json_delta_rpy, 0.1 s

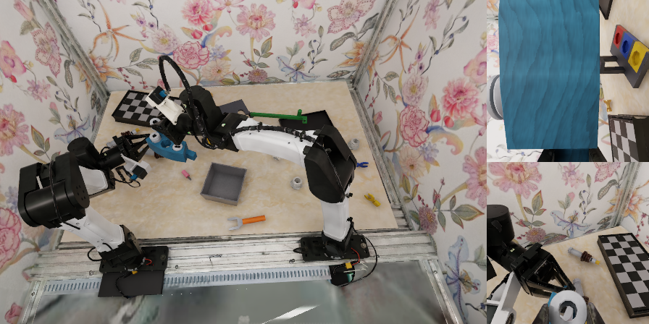R 307 191 285, 38 87 -30, 91 -40 -2, 29. L 334 259 175, 56 -83 -3, -1 3 -100, 24. Camera -183 -39 834, 53 0 -85, -5 -100 -3

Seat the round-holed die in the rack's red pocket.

{"right": {"position": {"x": 0.1, "y": 0.4, "z": 1.3}, "rotation": {"roll": 0.1, "pitch": -0.2, "yaw": -0.1}, "grip": 0.00}, "left": {"rotation": {"roll": 0.0, "pitch": 0.2, "yaw": -0.1}, "grip": 0.00}}
